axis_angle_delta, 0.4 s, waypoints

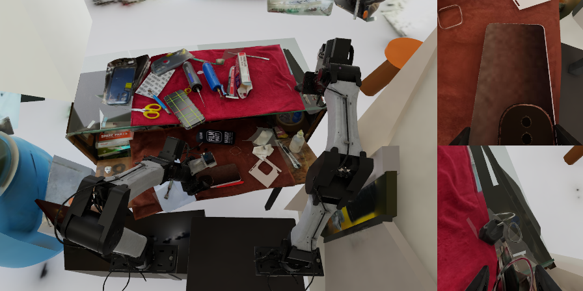R 498 -316 278, 63 -11 -77, -16 -99 1, 47. L 262 51 55, 18 -61 -77, -94 -35 5, 77. Camera -105 -11 879, 52 1 -85, 2 -100 0

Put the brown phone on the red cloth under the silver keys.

right position: 0.0 0.0 0.0; rotation: -0.49 0.02 0.87 0.1; gripper: 0.2
left position: 3.0 -9.3 18.6; rotation: -0.15 -0.25 0.96 18.1; gripper: 6.0
